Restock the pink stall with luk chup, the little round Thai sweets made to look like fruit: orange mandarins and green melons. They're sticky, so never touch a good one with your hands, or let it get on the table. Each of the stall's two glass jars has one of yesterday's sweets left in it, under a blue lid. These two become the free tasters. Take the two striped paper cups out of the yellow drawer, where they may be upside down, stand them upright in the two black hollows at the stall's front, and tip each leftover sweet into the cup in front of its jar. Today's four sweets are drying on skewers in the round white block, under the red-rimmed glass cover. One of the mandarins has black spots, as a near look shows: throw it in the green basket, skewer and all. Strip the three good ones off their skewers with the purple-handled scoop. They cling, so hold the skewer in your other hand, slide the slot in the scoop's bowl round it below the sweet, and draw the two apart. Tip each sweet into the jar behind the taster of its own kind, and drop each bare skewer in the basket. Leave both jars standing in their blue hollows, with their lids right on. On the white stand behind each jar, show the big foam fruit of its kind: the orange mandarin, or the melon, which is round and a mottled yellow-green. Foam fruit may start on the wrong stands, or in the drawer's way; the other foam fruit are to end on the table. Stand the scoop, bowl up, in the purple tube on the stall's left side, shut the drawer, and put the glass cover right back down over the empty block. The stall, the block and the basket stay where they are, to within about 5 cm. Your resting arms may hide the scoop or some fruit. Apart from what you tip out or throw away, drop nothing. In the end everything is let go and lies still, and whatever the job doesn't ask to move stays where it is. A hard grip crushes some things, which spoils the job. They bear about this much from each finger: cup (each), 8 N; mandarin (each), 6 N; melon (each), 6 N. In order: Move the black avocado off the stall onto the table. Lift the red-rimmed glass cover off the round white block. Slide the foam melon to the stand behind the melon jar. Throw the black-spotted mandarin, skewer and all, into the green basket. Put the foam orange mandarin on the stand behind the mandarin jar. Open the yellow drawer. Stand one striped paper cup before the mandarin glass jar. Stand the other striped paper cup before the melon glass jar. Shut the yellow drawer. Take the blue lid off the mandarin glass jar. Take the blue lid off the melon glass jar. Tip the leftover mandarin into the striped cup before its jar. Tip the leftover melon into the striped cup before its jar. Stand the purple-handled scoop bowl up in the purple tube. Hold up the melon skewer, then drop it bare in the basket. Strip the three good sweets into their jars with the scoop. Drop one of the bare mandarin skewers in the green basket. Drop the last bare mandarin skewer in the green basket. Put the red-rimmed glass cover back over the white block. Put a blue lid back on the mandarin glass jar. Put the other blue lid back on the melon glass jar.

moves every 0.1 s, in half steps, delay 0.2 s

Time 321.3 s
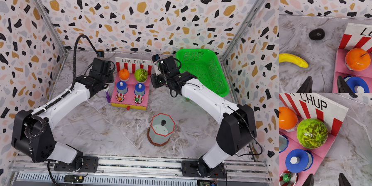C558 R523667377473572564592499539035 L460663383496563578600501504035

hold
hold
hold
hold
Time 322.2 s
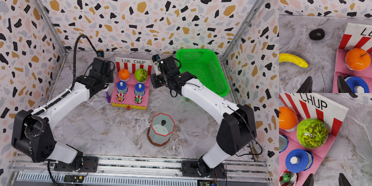C558 R523667377473572564592499539035 L460663383496563578600501504035

done
